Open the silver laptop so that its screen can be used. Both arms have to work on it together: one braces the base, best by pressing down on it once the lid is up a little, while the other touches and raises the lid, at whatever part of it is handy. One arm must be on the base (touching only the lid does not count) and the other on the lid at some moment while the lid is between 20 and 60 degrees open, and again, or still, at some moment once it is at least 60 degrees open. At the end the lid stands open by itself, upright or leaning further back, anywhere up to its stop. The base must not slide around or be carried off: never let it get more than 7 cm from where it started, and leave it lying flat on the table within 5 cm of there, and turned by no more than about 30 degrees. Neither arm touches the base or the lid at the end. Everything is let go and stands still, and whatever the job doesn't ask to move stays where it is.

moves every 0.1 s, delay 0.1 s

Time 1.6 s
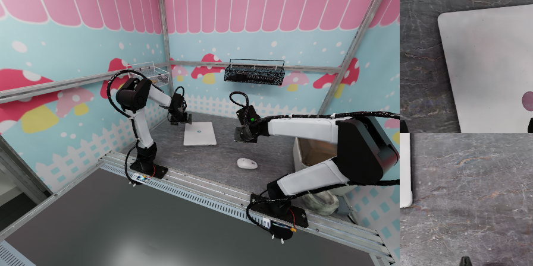C533 R551609400501568573600507493000 L472620470526583549597479486100

R465498511506493493500 L503506492480498497500
R463493514508492494500 L503507491479498497500
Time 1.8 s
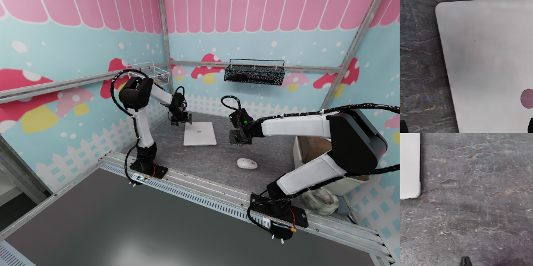C533 R546611400499568573600503498000 L473621470526587542597477488100

R463491515508492495500 L503506492480498497500
R461493515507491494500 L503507492479498497500
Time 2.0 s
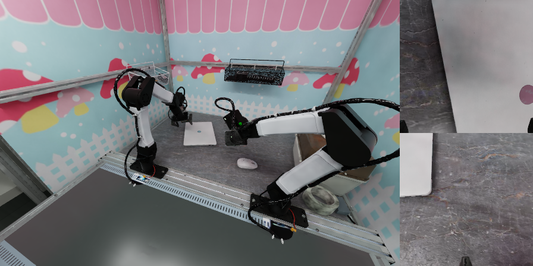C533 R540612401497568574600500504000 L473622470527590534596475491100

R459494515507491494500 L503507490478498498500
R461495514507491494500 L503506491479498498500
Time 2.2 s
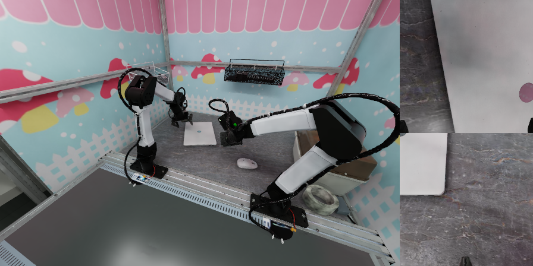C533 R535613402496567574600497509000 L474623470527592528596473493100

R460497514507491493500 L502505490480498498500
R460498515507490493500 L501505489481498498500
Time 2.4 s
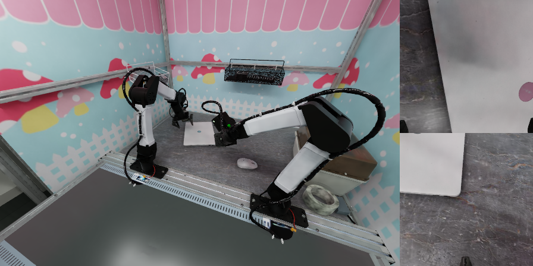C533 R529615403494567574599493515000 L474624470528594520596472496100

R460498515506490494500 L501504490482498498500
R459500515506490494500 L501504490484498498500
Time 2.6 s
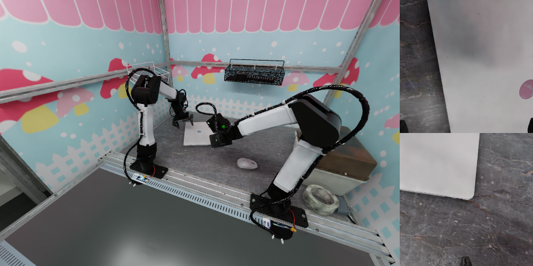C533 R522617405491567574597488522000 L475626469529595511596471499100

R458501514506489493500 L501503491485498498500
R459501513506490494500 L500502491487498498500
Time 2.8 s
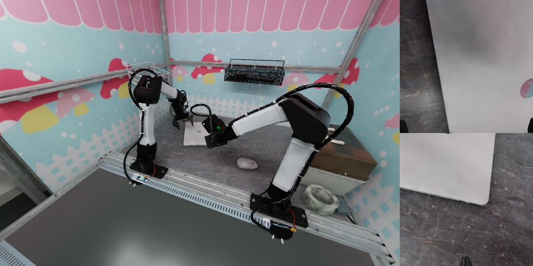C533 R515618406489566574595485528000 L475626469529595506596471501100

R459503514506489493500 L500503493490498499500
R459504515506489493500 L500505494493498499500
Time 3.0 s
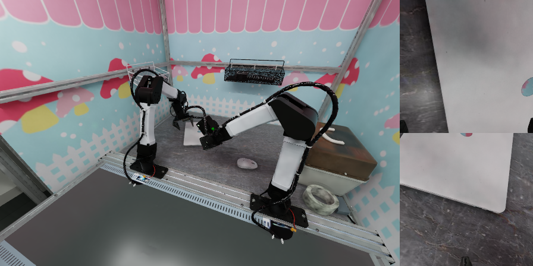C533 R511620407487566574593482532000 L475627468530595504595470502100

R460504515506489494500 L500506495495498499500
R463505513505490494500 L500507497496498499500
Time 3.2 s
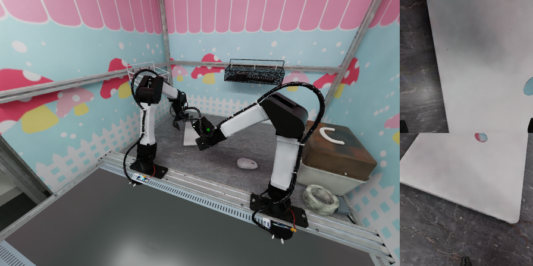C533 R505622409485566574590478538000 L475627468530595503595470502100

R468504511504491495500 L500508497496498499500
R472502510504492496500 L499509496496498500500
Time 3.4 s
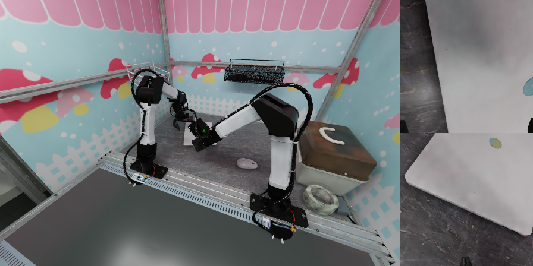C533 R500624411484566574587474542000 L475628468530595503595470502100

R476502508503493497500 L499510495496498500500
R480501506503494498500 L499509495496498500500
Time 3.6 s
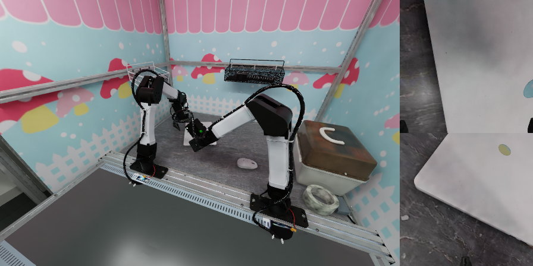C533 R498624412483565574585472545000 L475628468530595503595470502100

R482501505502495499500 L499509495496498500500
R483501504502496500500 L499509495496498500500
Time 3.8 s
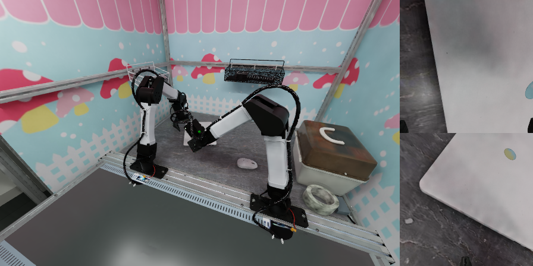C533 R497625413482565574584471546000 L475629468530595503595470502100

R483501504502496500500 L499509495496499500500
R483502504502496500500 L498509494496499500500
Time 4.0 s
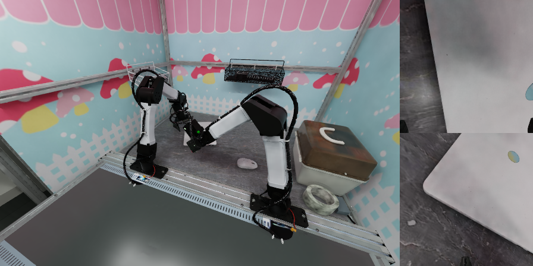C533 R496625413482565574583470547000 L475629468530595503595470502100

R483502504502496500500 L499509495496499500500
R483501505502496500500 L498509494496499500500
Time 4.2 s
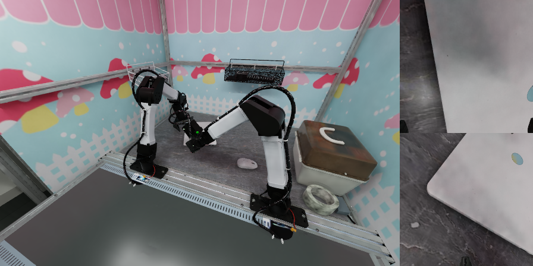C533 R494626413481565573582469549000 L475630468530595503595470502100

R486500504502497500500 L499508495496499500500
R488498503 L499507494496499500500
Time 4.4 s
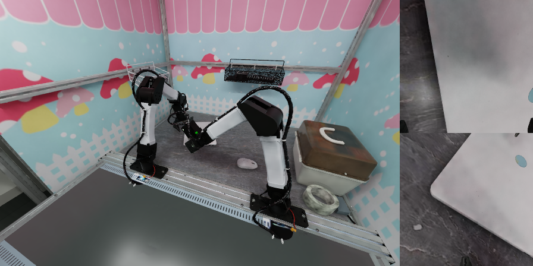C533 R493627414481565573581468549000 L475630468530595503595470502100

R491498502 L499506495496499500500
R491498502 L498506495496499500500
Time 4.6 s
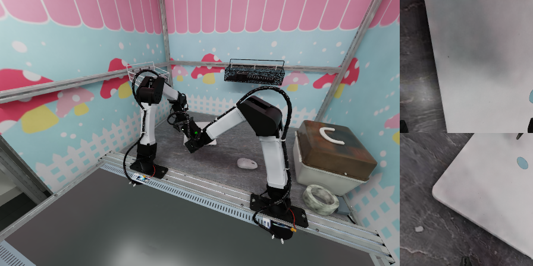C533 R493627414481565573581468550000 L475630468530595503595470502100

R492498502 L498506494496499500500
R492498502 L499506494496499500500
R492498502 L499506494496499500500
R492498502 L498506494496499500500
R492498502 L498506494496499500500
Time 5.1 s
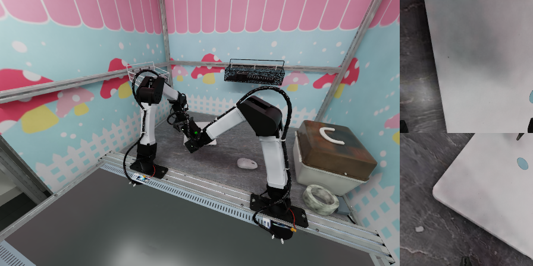C533 R493627414481565573581468550000 L475630469530595503595470502100

R493498502 L498506494496499500500
R495499501 L498505495496499500500
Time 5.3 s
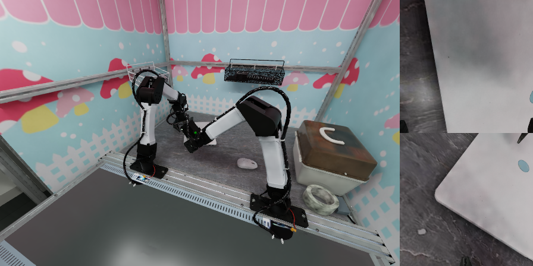C533 R491626414480564574581468550000 L475631468530595503595470502100

R498500501 L499505495496499500500
L499505495496499500500
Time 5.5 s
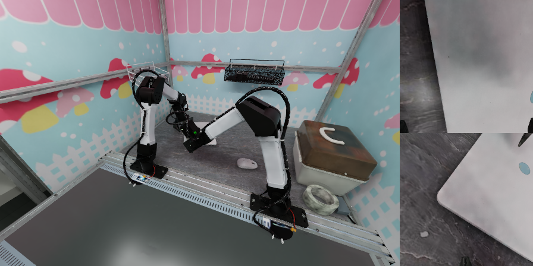C533 R491626414479564574581468550000 L475631468530595503595470503100

L499504495496499500500
L499503495496499500500
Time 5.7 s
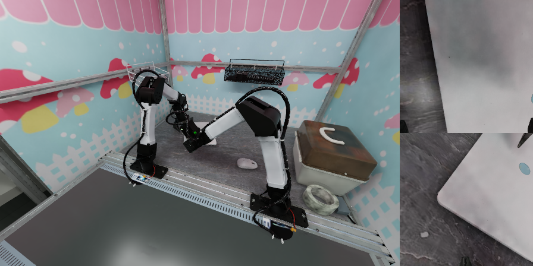C533 R491626414479564574581468550000 L475631468530595503595470503100

L499503495496499500500
L499503495497499500500
L498503495497499500500
L498502495497499500500
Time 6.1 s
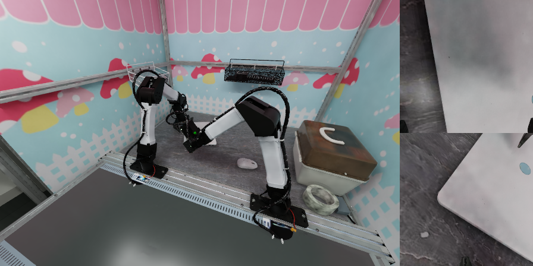C533 R491626414479564574581468550000 L475632468530595502595469503100

L499502496497499500500
L499502496497499500500
L499502496497499500500
L499502496497499500500
L499502496497499500500
L499502496497499500500
L506502496497499500500
L513502496497498500500
L520501497
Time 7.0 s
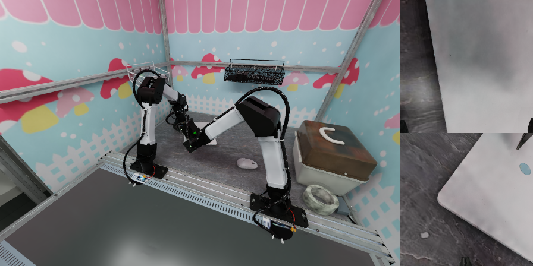C533 R491626414479564574581468550000 L476633467530595500595470505100

L525499499
L526496502
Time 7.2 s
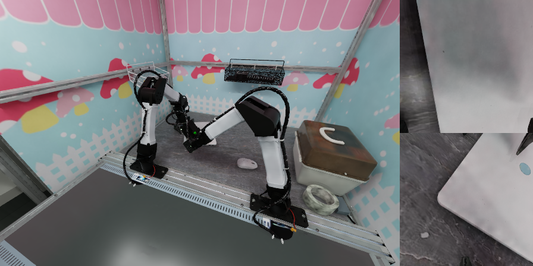C533 R491626414479564574581468550000 L479633466530595498595470506100

L523495505
L523492508503500497500
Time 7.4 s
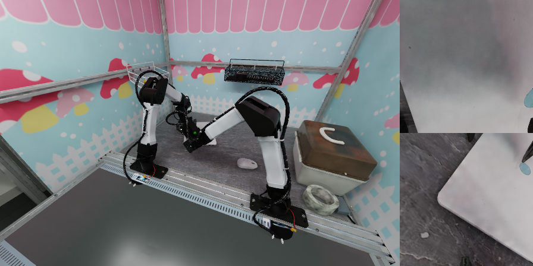C533 R491626414479564574581468550000 L482633465530595498595470506100

L526490509504501494500
L528486511506502491500
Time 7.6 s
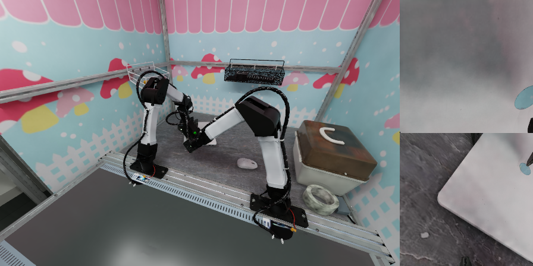C533 R491626414479564574581468550000 L484633466530595498595470506100

L532482513507503488500
L533476514508503487500
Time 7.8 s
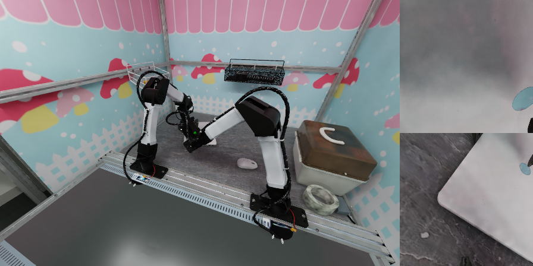C533 R491626414479564574581468550000 L484633466530595498595470506100

L533471516509503487500
L533459516510503487500
L533448516510503487500
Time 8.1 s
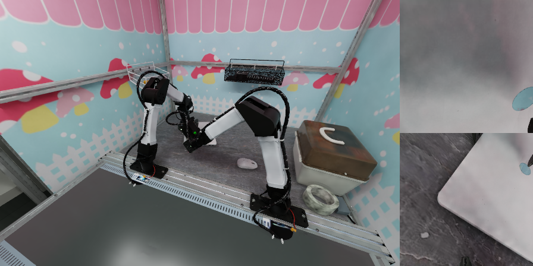C533 R491626414479564574581468550000 L484633466530595498595470507100

L531434515510504482500
L529424514511504477500
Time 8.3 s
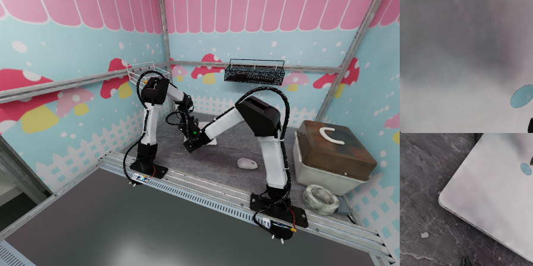C533 R491626414479564574581468550000 L484630466530595496595470508100

L529432514512504477500
L527423512513505472500
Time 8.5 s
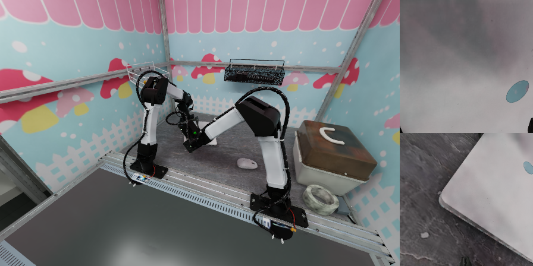C533 R491626414479564574581468550000 L483626466534594497594466509100

L528432511513506475500
L528424510513506470500
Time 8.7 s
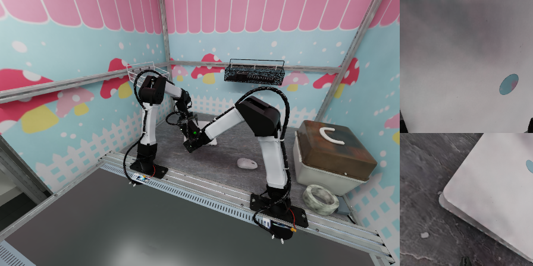C533 R491626414479564574581468550000 L486619467544590499590456508100

L525435508512507476500
L514446503509506479500
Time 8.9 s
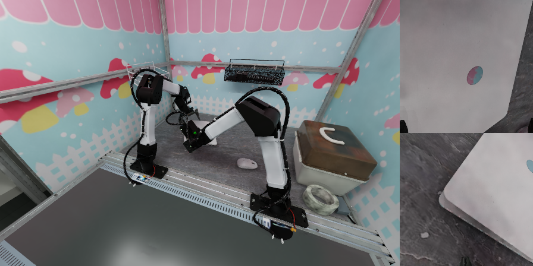C533 R491626414479564574581468550000 L489612468553585502585447505100

L505454501506504480500
L498478499504503484500
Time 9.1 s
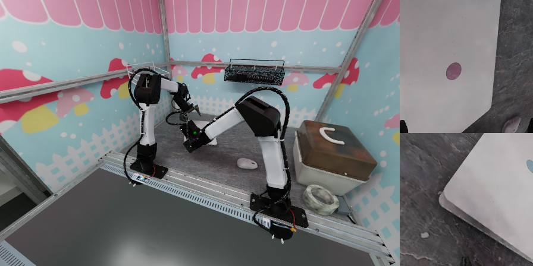C533 R491626414479564574581468550000 L489609468559581501581441504100

L494497497503502488500
L493516494501502492500
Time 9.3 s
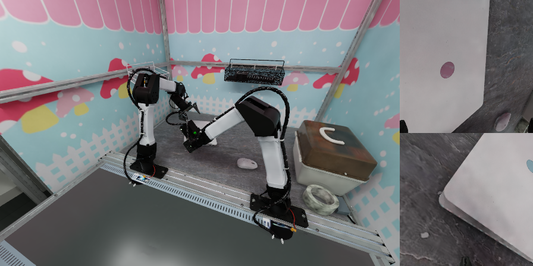C533 R491626414479564574581468550000 L487610467564577501577436506100

L485521496502501493500
L478517501504501493500
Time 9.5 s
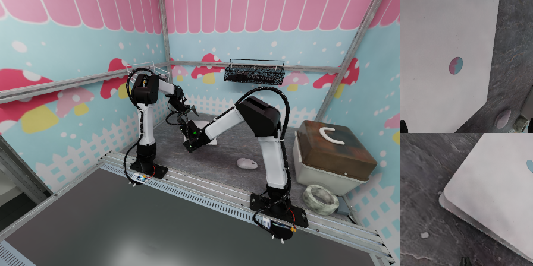C533 R491626414479564574581468550000 L485614466565576499576435509100

L481509505506501494500
L485506506507502491500
